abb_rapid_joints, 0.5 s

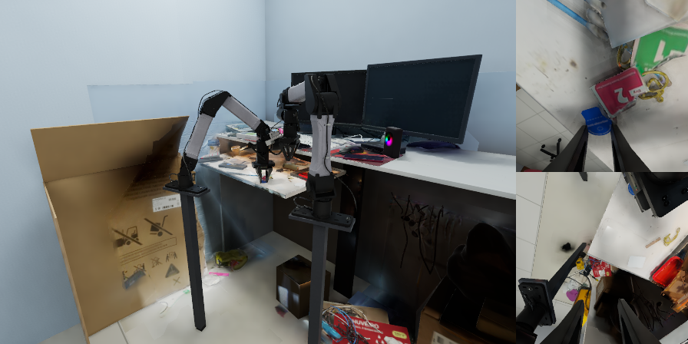R joints 44 91 81 -78 0 -51, 199 -106 158, -1 2 -100, 100 10 0, 42. L joints -47 114 76 -50 1 -89, 249 46 13, 0 -1 -100, 66 -75 1, 28. Camera -828 -527 450, 83 46 -31, 48 -88 -2
T_ROB_R: MoveAbsJ [44.3,91.3,80.5,-77.7,-0.4,-51.0], vmax, fine, tool0;
T_ROB_R: g_MoveTo 41.8;
T_ROB_L: MoveAbsJ [-47.1,114.4,75.7,-49.7,1.1,-88.7], vmax, fine, tool0;
T_ROB_L: g_MoveTo 28.0;

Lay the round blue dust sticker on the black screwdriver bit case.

T_ROB_R: g_MoveTo 42.1;
T_ROB_L: MoveAbsJ [-47.1,112.9,79.4,-56.6,1.1,-89.1], vmax, fine, tool0;
T_ROB_L: g_MoveTo 24.0;
